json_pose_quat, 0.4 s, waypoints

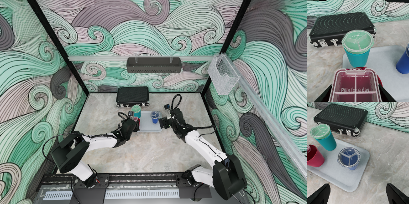R 342 -148 182, 74 33 -58, 41 -91 0, 88. L 360 82 114, 88 -9 -47, -12 -99 -4, 68. Camera -122 -56 898, 64 -2 -77, -1 -100 1
{"right": {"position": [0.342, -0.148, 0.182], "rotation": [0.095, -0.870, -0.188, -0.447], "gripper": 0.088}, "left": {"position": [0.360, 0.082, 0.114], "rotation": [0.014, 0.855, -0.062, 0.515], "gripper": 0.068}}

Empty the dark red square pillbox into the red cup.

{"right": {"rotation": [0.096, -0.869, -0.188, -0.447], "gripper": 0.089}, "left": {"position": [0.369, 0.072, 0.108], "rotation": [0.021, 0.849, -0.051, 0.525], "gripper": 0.057}}
